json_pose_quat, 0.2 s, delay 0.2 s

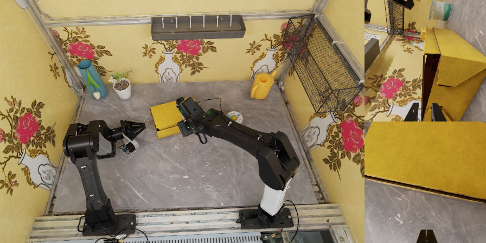R 368 -11 143, 50 24 -83, 46 -89 1, 0. L 407 195 84, 30 -95 -1, -13 -4 -99, 12. Camera -122 11 919, 55 0 -84, -3 -100 -2
{"right": {"position": [0.368, -0.011, 0.143], "rotation": [0.062, -0.930, -0.229, -0.281], "gripper": 0.000}, "left": {"position": [0.407, 0.195, 0.084], "rotation": [0.061, -0.156, 0.692, -0.702], "gripper": 0.012}}

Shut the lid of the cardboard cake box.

{"right": {"position": [0.370, -0.011, 0.142], "rotation": [0.061, -0.930, -0.227, -0.281]}, "left": {"position": [0.407, 0.195, 0.088], "rotation": [0.064, -0.150, 0.692, -0.703]}}
